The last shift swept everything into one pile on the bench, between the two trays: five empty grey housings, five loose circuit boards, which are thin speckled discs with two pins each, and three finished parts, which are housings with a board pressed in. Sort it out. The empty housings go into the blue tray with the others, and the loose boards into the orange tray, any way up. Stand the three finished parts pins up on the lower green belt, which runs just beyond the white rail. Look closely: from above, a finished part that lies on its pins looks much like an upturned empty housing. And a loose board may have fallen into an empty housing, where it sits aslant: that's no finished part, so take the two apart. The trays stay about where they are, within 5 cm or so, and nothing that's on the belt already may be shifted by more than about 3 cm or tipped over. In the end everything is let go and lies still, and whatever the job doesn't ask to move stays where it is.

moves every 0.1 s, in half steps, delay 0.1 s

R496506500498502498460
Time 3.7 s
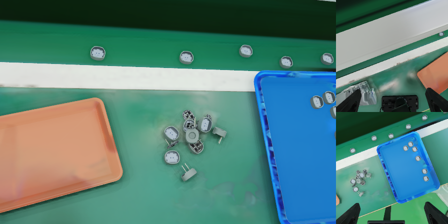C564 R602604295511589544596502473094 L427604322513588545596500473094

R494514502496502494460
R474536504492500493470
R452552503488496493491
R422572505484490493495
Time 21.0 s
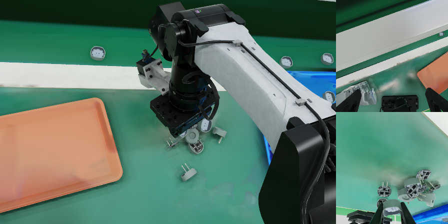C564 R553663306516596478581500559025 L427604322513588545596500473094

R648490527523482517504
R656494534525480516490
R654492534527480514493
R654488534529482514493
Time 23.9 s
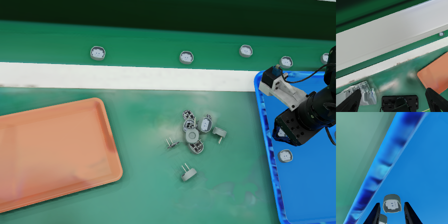C564 R607673312500600498581501559036 L427604322513588545596500473094

hold
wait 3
R500488500
R500476500
R500454500500512500500
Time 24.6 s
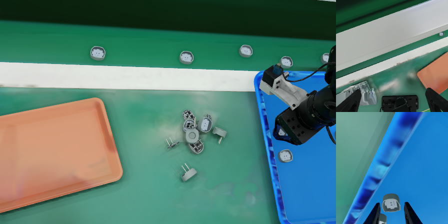C564 R608672313500600499581501559036 L427604322513588545596500473094

R498436498500524500500
R477436489500552500500
R459440485502576500500
R414458475504612500500
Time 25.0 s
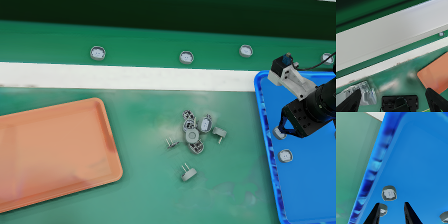C564 R606666313500600498590501544036 L427604322513588545596500473094

R386472473506640500500
R361490463504650502500
R356496465504652502500
R356500467506650502500
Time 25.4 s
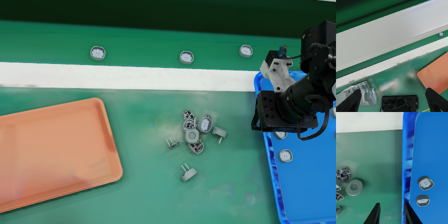C564 R585663309499600497599500490036 L427604322513588545596500473094

R354498469506650500500
R360498473508638500500
R368498474508628498500
R393500481508608500500
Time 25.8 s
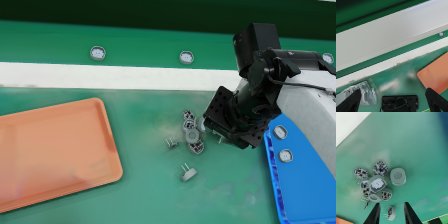C564 R564664305499600496583499444036 L427604322513588545596500473094

R419500487510588499500
R456506497510566499500
R478512501508546498500
R494516498506528498500
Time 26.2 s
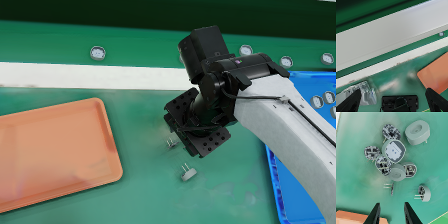C564 R548665302497600499555501417036 L427604322513588545596500473094

R504520494504514496500
R510520493502508496500
R510512495502504496500
R508508500502504496500
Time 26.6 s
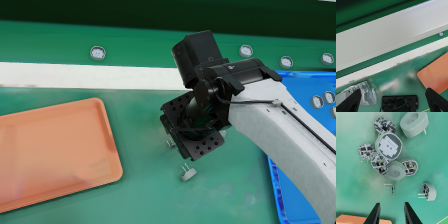C564 R548666302497600499552501414036 L427604322513588545596500473094

R510508499502504496500
R510508499502504496500
R510506499502504496500
R510506497
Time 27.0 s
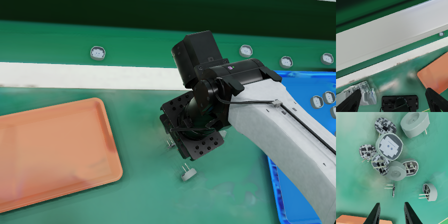C564 R548667302497600499551501414036 L427604322513588545596500473094

R508504500
R508500501
R506498504
R506498502
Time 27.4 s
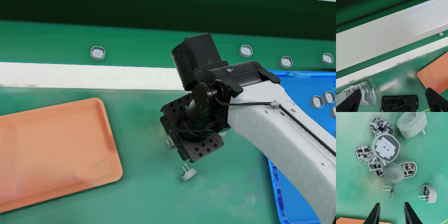C564 R548668302498600499550500413036 L427604322513588545596500473094

hold
hold
hold
hold
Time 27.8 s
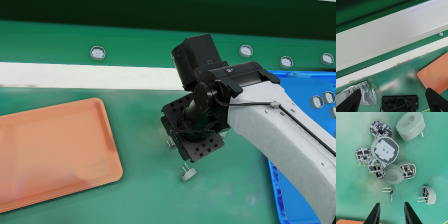C564 R549668302499600500550500413036 L427604322513588545596500473094

hold
R498506500500498500487
R500514500500500498487
R500518502500500498493
R500518502
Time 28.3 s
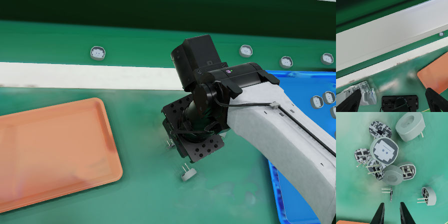C564 R549669301499600500550500413024 L427604322513588545596500473094

R498520502
R498524502
R498528500496500498500
R498526500
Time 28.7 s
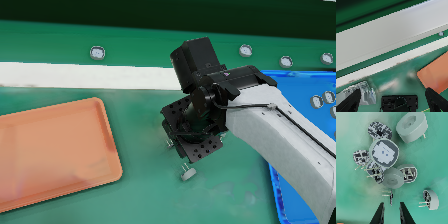C564 R549670302500600500550501413024 L427604322513588545596500473094

R498518500
R500512500
R498510500
R500510500
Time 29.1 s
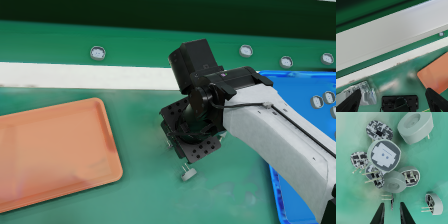C564 R549672302500600500550500413024 L427604322513588545596500473094

R500510498
R500508498
R500506500
hold
hold
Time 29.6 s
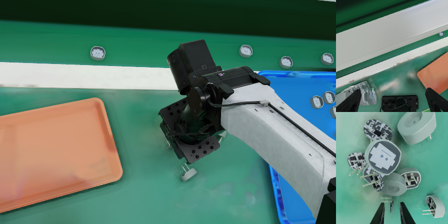C564 R549673302500600499550499413024 L427604322513588545596500473094

hold
hold
hold
R498498500500500500476
R498498500500500500476
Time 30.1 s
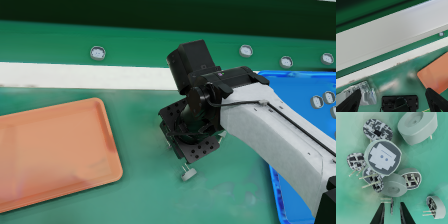C564 R549673302500600499550499413009 L427604322513588545596500473094

R500498500500500500492
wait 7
R498492500
R498480500
R496468500
R492458500500498500500
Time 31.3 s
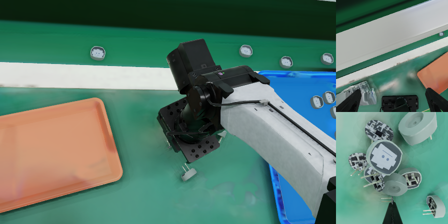C564 R549672302501600498550498413001 L427604322513588545596500473094

R468452496500496500500
R447450489
R412450475500496500500
R392448467498498500500
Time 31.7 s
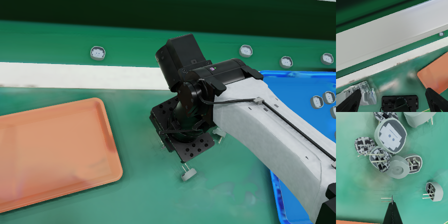C564 R542668300501600497553497416001 L427604322513588545596500473094

R378448468498496500500
R374456470498496500500
R386470479498494502500
R397480486500492504500
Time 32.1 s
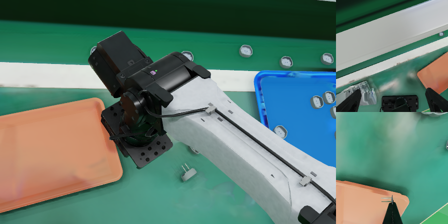C564 R520662296501600499560499420001 L427604322513588545596500473094

R424506497502494506500
R442526504504494508500
R470544504502496508500
R484554503502496506500
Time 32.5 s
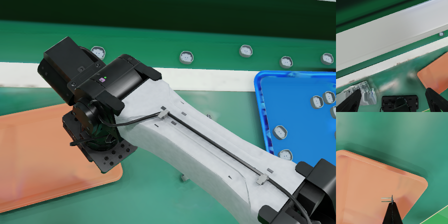C564 R510665295499600501564501423001 L427604322513588545596500473094

R498546496498498500500
R502534494496498498500
R498514496
R498504498
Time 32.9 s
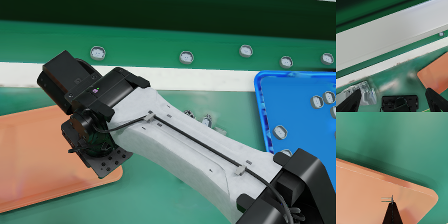C564 R511672294501600499564499423001 L427604322513588545596500473094

R496500498
R496500498
R496500498
R496500498
hold
R496500498
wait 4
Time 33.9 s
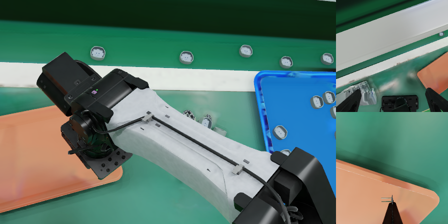C564 R511672294501600499564499424001 L427604322513588545596500473094

hold
R498498500500500502540
R500498500500500502540
R500498502500500502540
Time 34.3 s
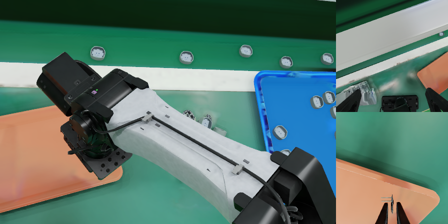C564 R511672294500600498565499424039 L427604322513588545596500473094

R500498502500500500518
R500498502500500500511
hold
hold
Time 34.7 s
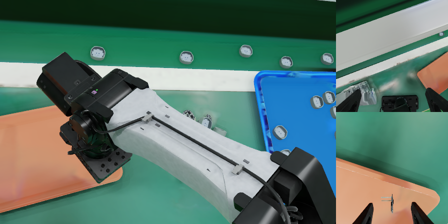C564 R511672294500600498565499424056 L427604322513588545596500473094

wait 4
R500486502
R498474502
R502458500498490498500
R506448498494478494500
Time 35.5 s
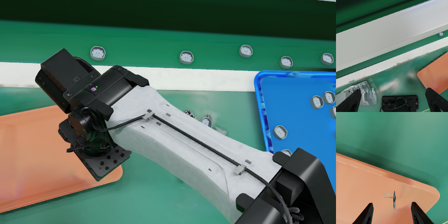C564 R510669295499600499565500424056 L427604322513588545596500473094

R537456488485448491500
R565468478477424487500
R608486467465390484500
R634488464457364487500
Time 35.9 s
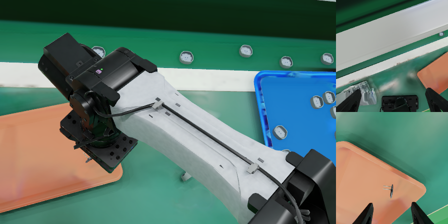C564 R516664294505600492584492447056 L427604322513588545596500473094

R644490465453358493500
R648490463450360497500
R638486469452370503500
R632484472454380505500
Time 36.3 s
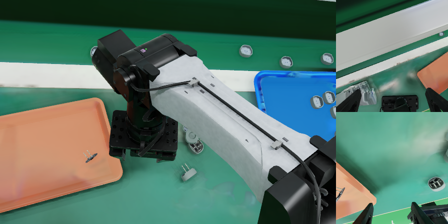C564 R537665292517595475599485509056 L427604322513588545596500473094

R615488475458400507500
R599488476462416506500
R571494482470438506500
R549502483478454505500
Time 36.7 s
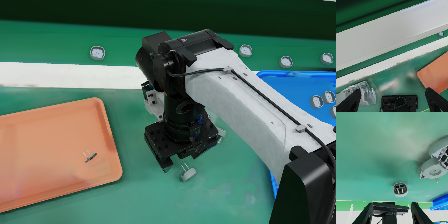C564 R552665291524591467587495549056 L427604322513588545596500473094

R531510480484474501500
R521518477486486499500
R513514481490494497500
R511512485494496496500
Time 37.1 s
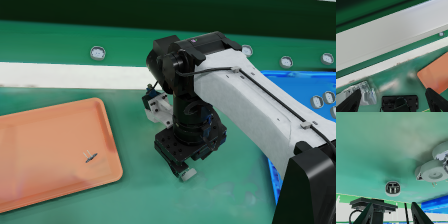C564 R554666290526590465581499558056 L427604322513588545596500473094

R511508487494498496500
R511506487496498496500
R511506487496500496500
R511506487496500496500
